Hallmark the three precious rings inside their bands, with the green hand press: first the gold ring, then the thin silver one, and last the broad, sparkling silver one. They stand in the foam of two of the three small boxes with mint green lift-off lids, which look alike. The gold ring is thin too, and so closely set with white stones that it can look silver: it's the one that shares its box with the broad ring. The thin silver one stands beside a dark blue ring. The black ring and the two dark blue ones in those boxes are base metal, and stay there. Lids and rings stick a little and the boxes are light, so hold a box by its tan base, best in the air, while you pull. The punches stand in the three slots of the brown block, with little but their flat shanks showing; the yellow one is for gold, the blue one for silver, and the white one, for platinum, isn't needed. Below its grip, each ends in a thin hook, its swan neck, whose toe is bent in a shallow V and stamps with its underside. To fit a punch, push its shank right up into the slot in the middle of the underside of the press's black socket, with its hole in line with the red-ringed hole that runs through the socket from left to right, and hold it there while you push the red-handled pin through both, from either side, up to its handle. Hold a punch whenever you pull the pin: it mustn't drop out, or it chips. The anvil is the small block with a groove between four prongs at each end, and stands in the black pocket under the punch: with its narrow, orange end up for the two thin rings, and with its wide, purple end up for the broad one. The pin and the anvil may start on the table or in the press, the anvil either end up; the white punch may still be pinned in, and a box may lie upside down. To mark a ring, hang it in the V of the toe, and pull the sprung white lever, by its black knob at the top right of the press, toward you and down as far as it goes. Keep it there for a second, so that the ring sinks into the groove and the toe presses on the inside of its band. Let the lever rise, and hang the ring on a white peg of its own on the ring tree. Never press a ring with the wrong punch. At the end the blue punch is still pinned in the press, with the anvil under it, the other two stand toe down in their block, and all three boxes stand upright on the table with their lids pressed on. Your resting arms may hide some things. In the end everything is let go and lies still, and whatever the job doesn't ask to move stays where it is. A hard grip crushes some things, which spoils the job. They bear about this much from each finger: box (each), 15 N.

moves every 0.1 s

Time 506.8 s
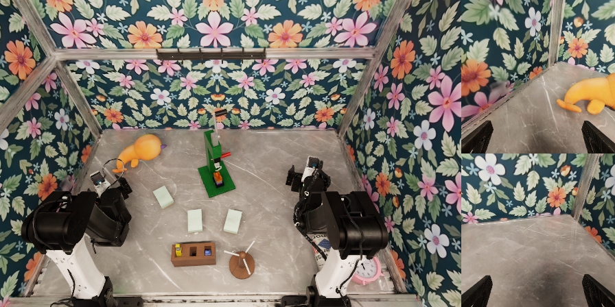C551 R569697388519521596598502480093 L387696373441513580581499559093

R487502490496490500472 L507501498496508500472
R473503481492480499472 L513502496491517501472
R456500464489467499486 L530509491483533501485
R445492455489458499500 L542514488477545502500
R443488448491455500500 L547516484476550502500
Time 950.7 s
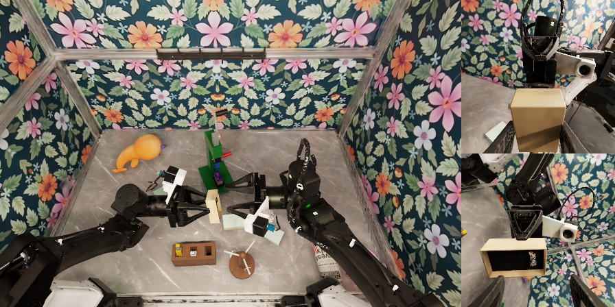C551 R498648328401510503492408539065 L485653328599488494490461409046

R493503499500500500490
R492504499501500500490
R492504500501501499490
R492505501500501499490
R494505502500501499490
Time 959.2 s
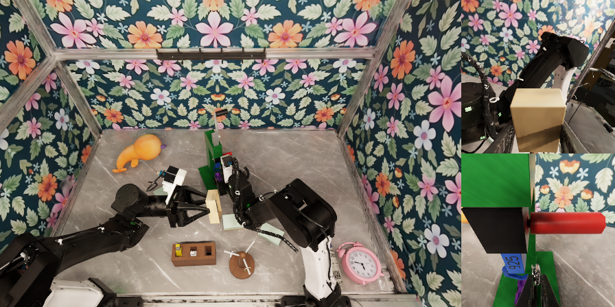C551 R491698388463523590593502537007 L485653328599488494489461409046

R498504499
R501507499
R501507499498501498500
R501506499
R500504499
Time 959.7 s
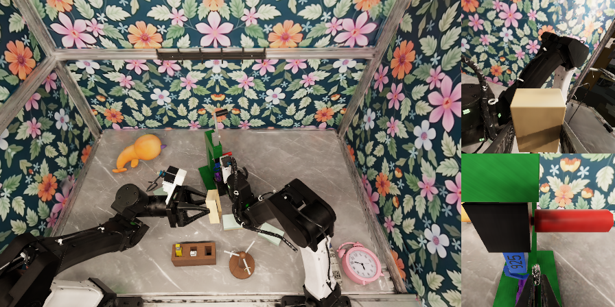C551 R491699388464524590593501537007 L485653328599488494489461409046

hold
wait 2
R498499499
R497500499
R496500498
R495500498
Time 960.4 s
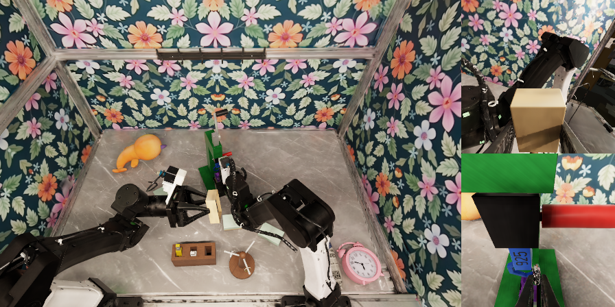C551 R490700387464525590593501537007 L485653328599488494489461409046

R497499499
R498499500
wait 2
R498500500
R496501499
R493501498
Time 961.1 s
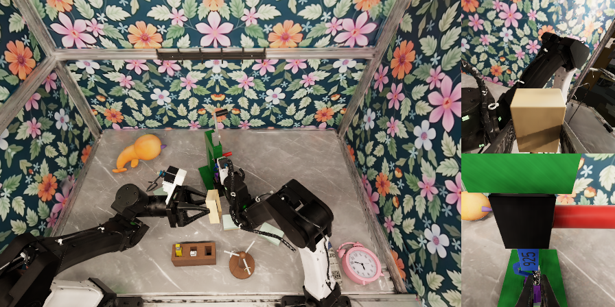C551 R489700387464525590593501537007 L485653328599488494489461409046

R493501497
R495500498
hold
hold
hold
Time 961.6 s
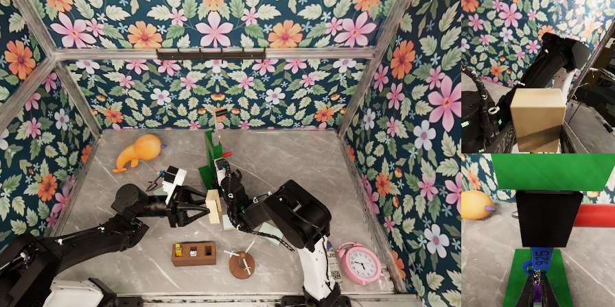C551 R487700386464525590593500537007 L485653328599488494489461409046

hold
R501502501
R501505501
R501504501
hold
hold
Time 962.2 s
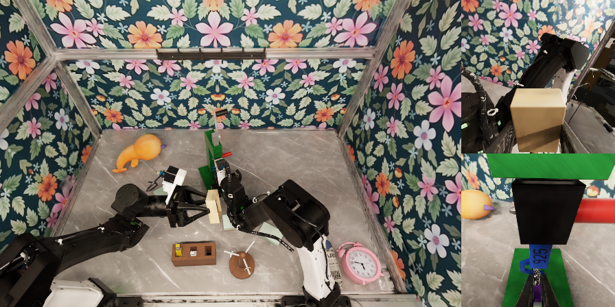C551 R487701386464525590593500537007 L485653328599488494489461409046

hold
hold
hold
hold
hold
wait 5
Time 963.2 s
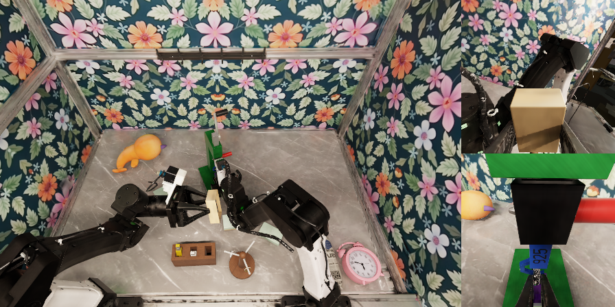C551 R487701386464524590593501537007 L485653328599488494489461409046

R500501499499500500514
R500501499499500500510
R500501499499500500506
hold
hold
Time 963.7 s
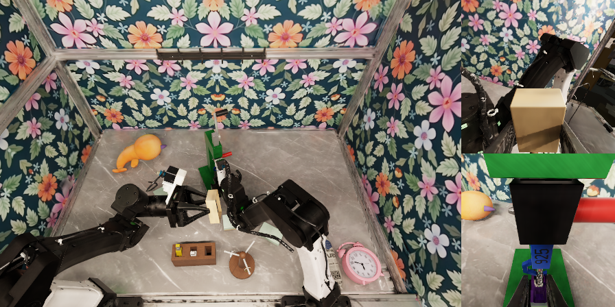C551 R487701386464524590593502537018 L485653328599488494489461409046

hold
hold
hold
hold
R503498495
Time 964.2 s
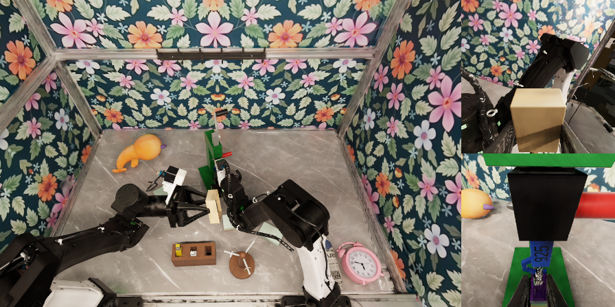C551 R487701386464526590593501537018 L485653328599488494489461409046

R504496490
R508495482500499499500
R509490477500499499500
R510496471494495494500
R512508467488491487500
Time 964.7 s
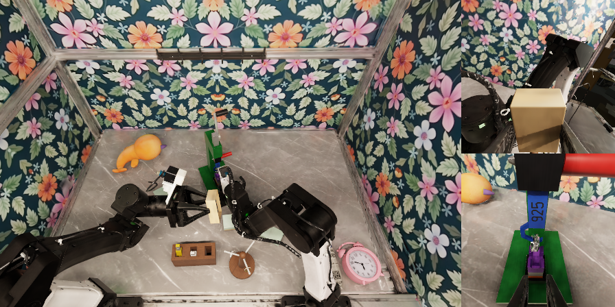C551 R491705378464534587592499539018 L485653328599488494489461409046

R521516464482488481500
R529521462478486476500
R536520459475485474500
R540519457474484473500
R542519452472483472500
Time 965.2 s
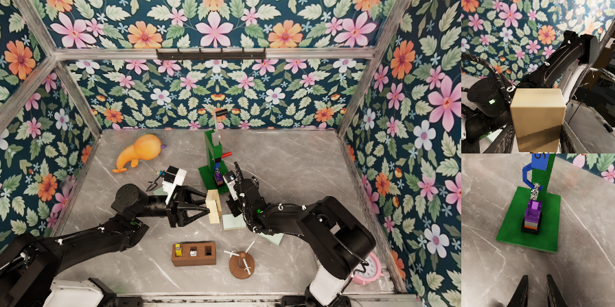C551 R503708366465563569584488553018 L485653328599488494489461409046

R543519448470481472500
R544513446469481472500
R544506446469480474500
R545502445469480475500
R547501443469480476500
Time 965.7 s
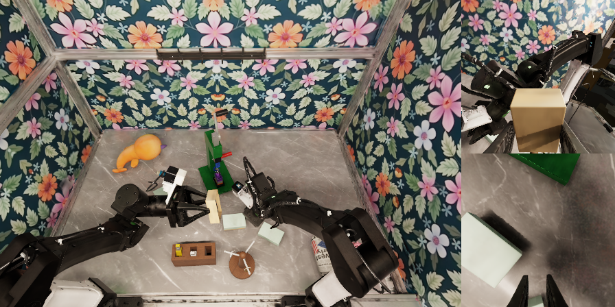C551 R519712350479591536568487572018 L485653328599488494489461409046

R545503447470481477500
R543503451471483479500
R533503461476486484500
R526506469480489487500
R517504477486492492500
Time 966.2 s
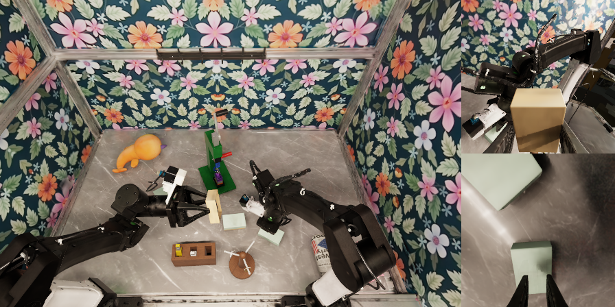C551 R531714338495600509556496583018 L485653328599488494489461409046

R510500486491494495500
R506496493495496497500
R503496496497497498500
R503497496497498498500
R503497497498498498500
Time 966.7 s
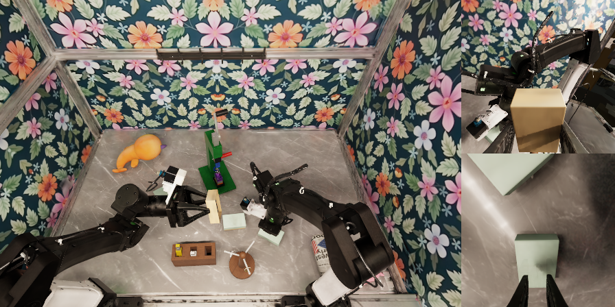C551 R533714336498600503552499585018 L485653328599488494489461409046

R503497497
R502498498
R501499499
hold
hold
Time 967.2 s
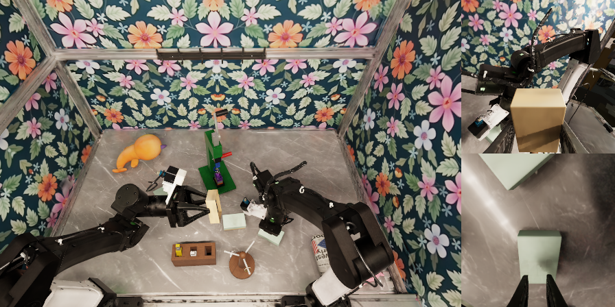C551 R534713335499600501551500586018 L485653328599488494489461409046

hold
hold
R500500500500500500540
R500500500500500500540
R500500500500500500534
R500500500500500500514
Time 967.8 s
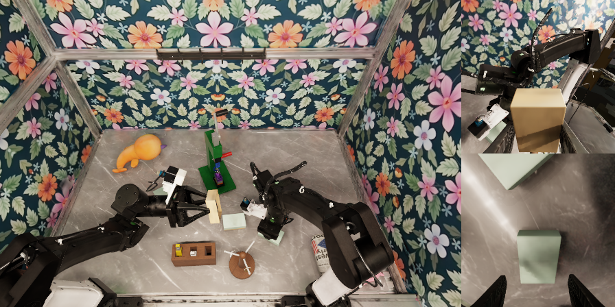C551 R534713335499600501551500586063 L485653328599488494489461409046

R500500500500500500507
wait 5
R501510501500501501500
R502520501
R502527500
R503531497
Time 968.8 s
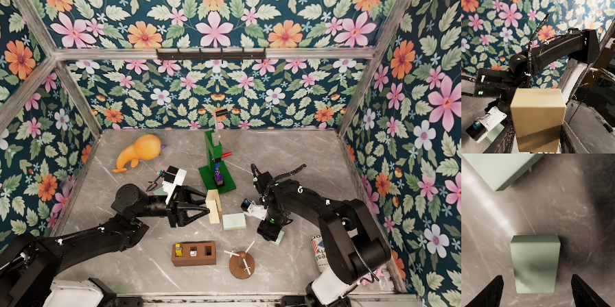C551 R534717336499600501552499585070 L485653328599488494489461409046

R501522497
R500513499
R500507500
R501506498
R502506496
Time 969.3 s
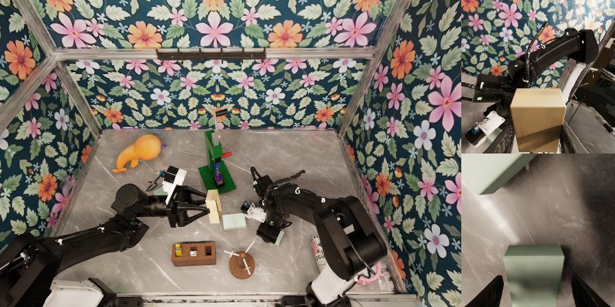C551 R534721336498600502552499586070 L485653328599488494489461409046

R502504496
R501502497
hold
hold
hold
